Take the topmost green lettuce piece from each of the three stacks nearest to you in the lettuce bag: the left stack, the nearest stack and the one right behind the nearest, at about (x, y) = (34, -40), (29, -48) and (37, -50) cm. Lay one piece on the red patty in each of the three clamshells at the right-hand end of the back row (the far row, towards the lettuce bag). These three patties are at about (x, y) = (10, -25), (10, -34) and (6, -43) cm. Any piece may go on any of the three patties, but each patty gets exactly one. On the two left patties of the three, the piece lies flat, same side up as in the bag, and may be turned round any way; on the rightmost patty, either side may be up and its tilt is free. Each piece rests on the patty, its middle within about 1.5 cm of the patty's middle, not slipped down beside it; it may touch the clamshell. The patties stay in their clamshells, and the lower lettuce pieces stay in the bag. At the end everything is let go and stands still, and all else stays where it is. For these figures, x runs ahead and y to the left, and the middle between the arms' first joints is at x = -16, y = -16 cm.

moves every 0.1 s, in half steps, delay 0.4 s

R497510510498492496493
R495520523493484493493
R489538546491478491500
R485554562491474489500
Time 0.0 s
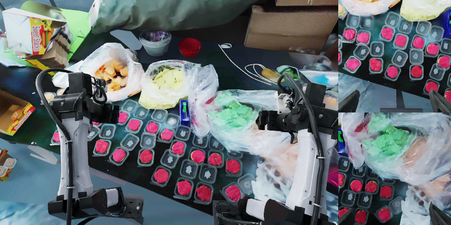C557 R593654338509587548599497488092 L440658348504591540599501487092

R480574581490472487500
R477588593488472487500
R476598602488474487500
R476602604486474488500
R474600602488474485500
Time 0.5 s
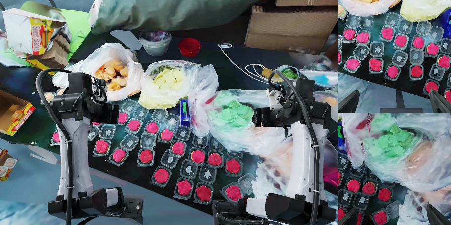C557 R591662348506589546600492501086 L440658348504591540599501487092

R474596604488474485500
R475590606490474487500
R475582614494474487500
R479586607498472486500
R480594597498472486500
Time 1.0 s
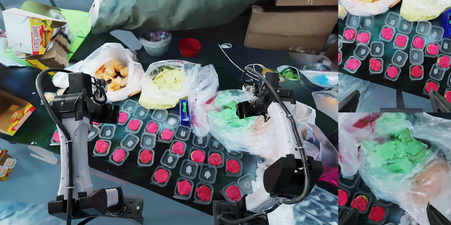C557 R586681368505592539598487517086 L440658348504591540599501487092

R488590566494472487500
R493580543494472487500
R497558529499476488500
R499544522501478492500
R495538513499484494500
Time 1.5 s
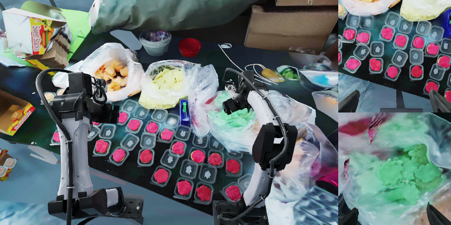C557 R582706388506595532592482536086 L440658348504591540599501487092

R495540505496490497500
R496532500496494497500
R494524499
R494516499
R494514499
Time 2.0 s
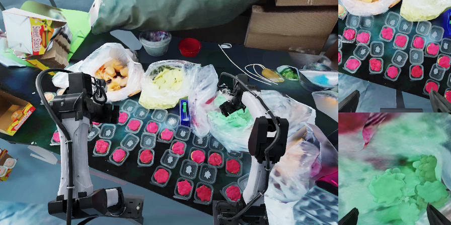C557 R583714392507594533587478545086 L440658348504591540599501487092

R494512501
R494512501
R494512501
R494512501
R494512501
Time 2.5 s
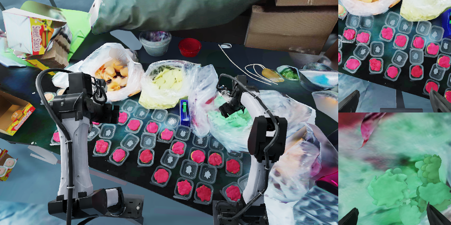C557 R583716392508594532586477546086 L440658348504591540599501487092

R494512501
R496510498
R498508498
R498508500
R498508500
R498506500
R498506500
R498506500
R500506500
R500506500
R498506500
R498506500
R498506500
R500504500
R500504500
R500504498
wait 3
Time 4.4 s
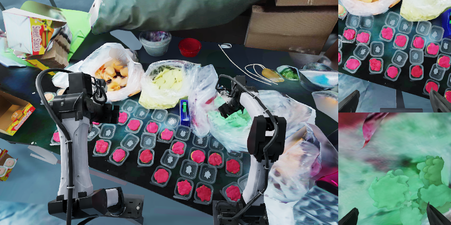C557 R582717393508595532585477547086 L440658348504591540599501487092

hold
R500512502
R500526504498500502500
R500534502
R500536500
R502524500
R502518500
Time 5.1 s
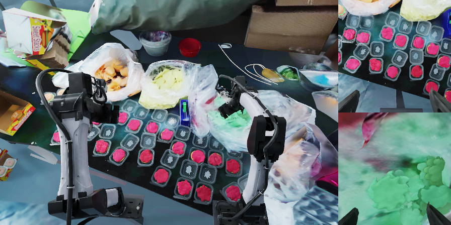C557 R582718393508594532585477547086 L440658348504591540599501487092

R502516502498500502500
R502516500
R502518500
R502516502
R502514500
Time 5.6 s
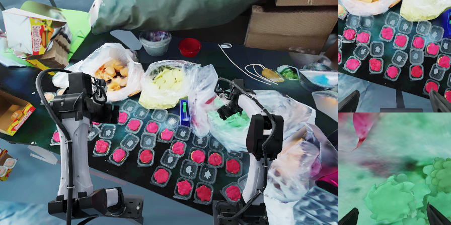C557 R582723393508595531585478547086 L440658348504591540599501487092

R502514498
R502508498
R502506498
R502504500
R502504500
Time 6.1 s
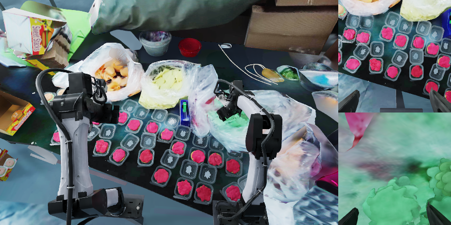C557 R582726393508595531585478547086 L440658348504591540599501487092

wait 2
R502502500500500502495
R500502500500500502495
R498500500500500502495
R500500498500500502495
R500500498500500502495
R498500498500500502495
R498498500500500502495
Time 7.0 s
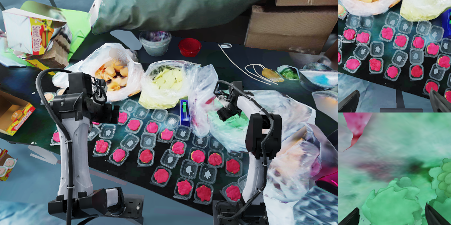C557 R582727393508595530585478547080 L440658348504591540599501487092

R500498500500500504495
R500498500500500504495
R498498500500500502495
R498498500500500502495
R498498500500500502495
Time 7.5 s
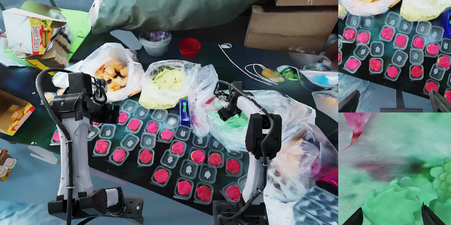C557 R582727393508595530585478547071 L440658348504591540599501487092

R498498500500500502495
R498496500500500502495
R498498500500500502495
R498498502500500502495
R500496500500500502495
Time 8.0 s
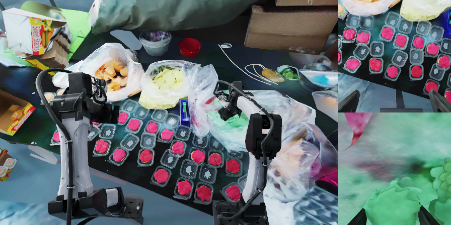C557 R582727393508595530585478548062 L440658348504591540599501487092

R500496502500500502495
R498498500500500502508
R498496502
hold
hold
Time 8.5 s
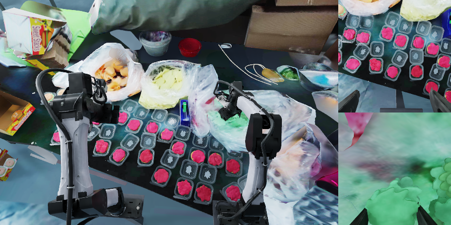C557 R582727393507595530585478548059 L440658348504591540599501487092

hold
hold
hold
hold
hold
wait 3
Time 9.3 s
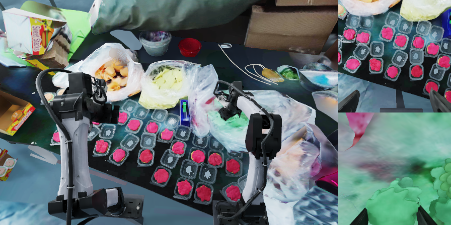C557 R582727393507595530585479548059 L440658348504591540599501487092

R502496502
hold
hold
R502486502
R502476502
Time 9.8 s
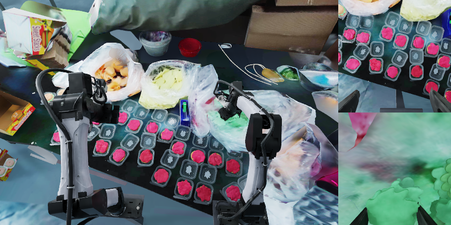C557 R582727393506595530585479548059 L440658348504591540599501487092

R502454504
R503438506
R498414502504504502500
R494392501506508503500
R466396468509512505500
R440400439513516505500
R416422401511518505500
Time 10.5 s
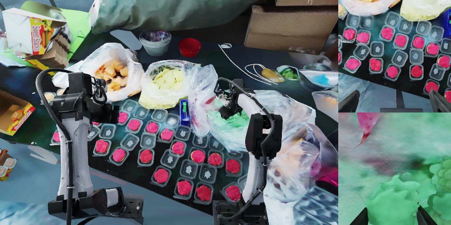C557 R582722392506597525585482549059 L440658348504591540599501487092

R404448387507518505500
R407472384505520505500
R415482383502524504500
R417482383504526503500
R418478385506526503500
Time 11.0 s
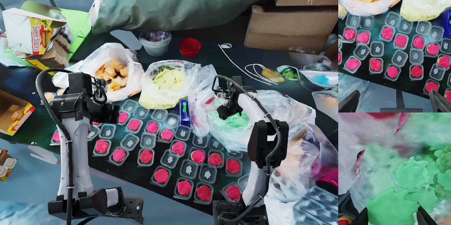C557 R572710380504597525588485545059 L440658348504592540599501487092

R420480387506528503500
R422484389506528503500
R438522401506530503500
R451558413504530503500
R482578448502532504500
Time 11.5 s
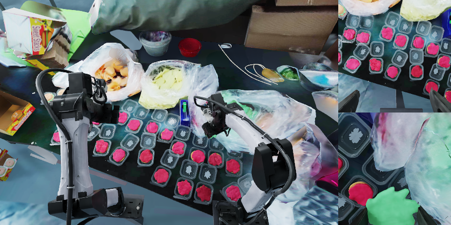C557 R551708355502598522591489541059 L440658348504592540599501487092

R501578474500530504500
R511564491502524502500
R513564490500518498500
R515550488500512496500
R513538490500510496500
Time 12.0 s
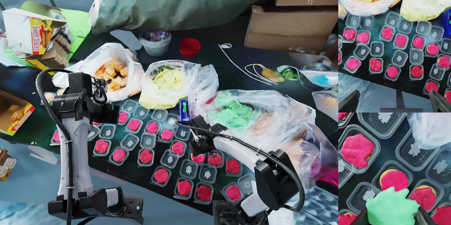C557 R537718338500597523595493529059 L440658348504592540599501487092

R511522493502508496500
R511514495502506496500
R511510495502506496500
R511508495502506498500
R511508495502506498500
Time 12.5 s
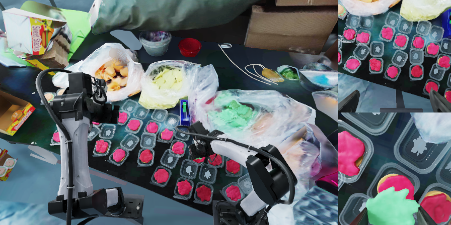C557 R537727338500598522597494524059 L440658348504592540599501487092

R509508495502504498500
R509508495
R509508495502504498500
R511508495502504496500
R511508495502504496500
R509506495
R510504497
R510504497
R510504497
R510504497
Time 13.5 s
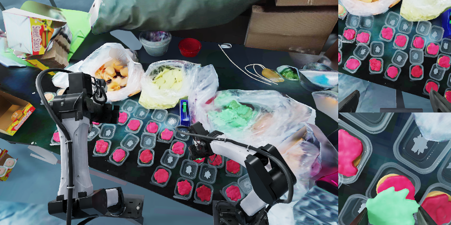C557 R537727337500598521597494523059 L440658348504592540599501487092

R510504497
R506502497
hold
hold
R502498502
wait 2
R498496502
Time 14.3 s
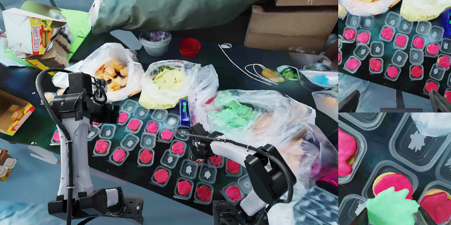C557 R538728337502598521597493522059 L440658348504592540599501487092

R498496502
R498496502
R500506504
R500516504
R502518500
R505522495
R505524495
R504522498
